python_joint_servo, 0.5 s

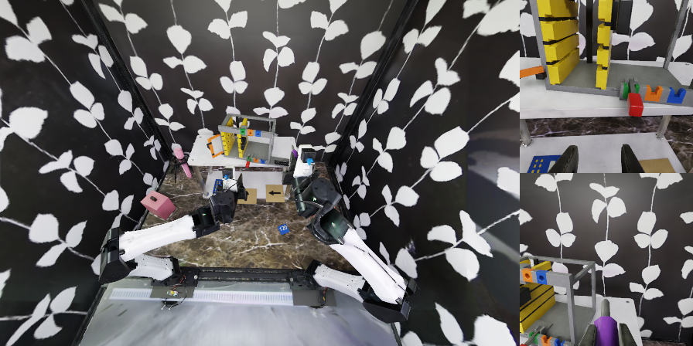R joints 48 57 77 -8 42 -8, 275 -171 518, 99 10 14, 10 -100 0, 18. L joints -62 78 64 9 -56 -8, 307 36 360, 99 -9 -6, -9 -99 8, 33. Camera -125 -57 908, 64 0 -77, 2 -100 2
right.servo_j([0.845, 0.994, 1.344, -0.148, 0.730, -0.143])
right.gripper.move(0.018)
left.servo_j([-1.085, 1.362, 1.118, 0.160, -0.976, -0.138])
left.gripper.move(0.033)

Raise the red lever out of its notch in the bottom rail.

right.gripper.move(0.000)
left.servo_j([-1.095, 1.426, 1.134, 0.337, -0.909, 0.017])
left.gripper.move(0.032)
